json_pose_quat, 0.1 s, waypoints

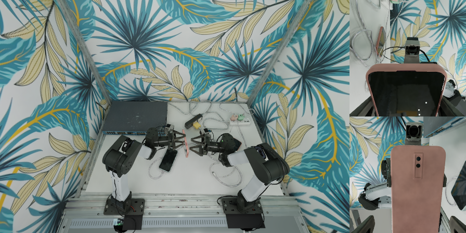R 279 -53 164, 14 99 -1, -3 -1 -100, 92. L 316 -2 154, 12 -99 -4, 6 -3 100, 74. Camera -106 59 897, 62 -2 -78, -1 -100 1
{"right": {"position": [0.279, -0.053, 0.164], "rotation": [0.702, -0.709, 0.061, -0.039], "gripper": 0.092}, "left": {"position": [0.316, -0.002, 0.154], "rotation": [0.693, 0.718, 0.063, 0.022], "gripper": 0.074}}

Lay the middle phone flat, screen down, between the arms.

{"right": {"position": [0.280, -0.053, 0.165], "rotation": [0.699, -0.712, 0.060, -0.042]}, "left": {"position": [0.317, -0.002, 0.160], "rotation": [0.695, 0.716, 0.052, 0.033], "gripper": 0.060}}
